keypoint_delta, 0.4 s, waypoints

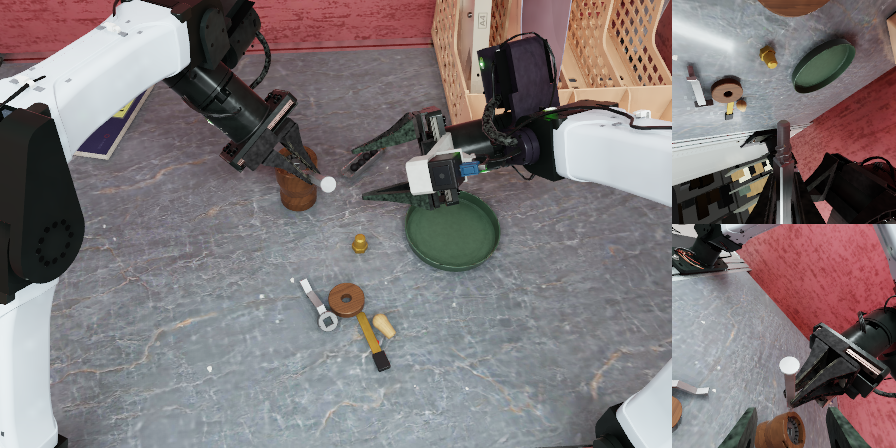R 35 512 418, -97 20 -13, -24 -74 64, 47. L -33 551 448, 69 69 -24, 63 -40 66, 12. Camera 714, 0 83 56, 100 0 0

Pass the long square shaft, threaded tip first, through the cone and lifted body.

R460510499502498500502504493 L500500500492505492507496508
